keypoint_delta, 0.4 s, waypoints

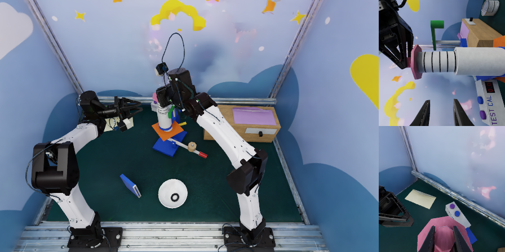R -103 489 584, -57 39 73, 79 0 61, 23. L -204 571 574, 97 -1 25, 1 100 -1, 29. Camera 880, 2 77 63, 100 -2 0

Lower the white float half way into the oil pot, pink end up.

R503499496517494516480494488 L500500500500505500500496500
